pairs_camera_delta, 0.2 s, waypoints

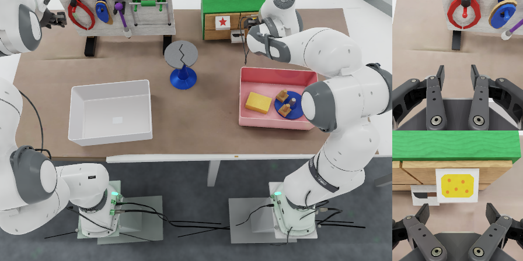R 273 -446 1223, -1 -11 99, 100 -4 1, 88. L -490 -370 986, -3 -13 99, 100 -8 2, 44. Camera 1110, -1 -38 -92

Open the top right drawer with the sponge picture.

R: position x=+1 y=-8 z=+10 rotation rx=-0.2 ry=+0.2 rz=-0.2 | L: position x=+0 y=+0 z=+0 rotation rx=+0.0 ry=+0.2 rz=+0.0 grip=-1
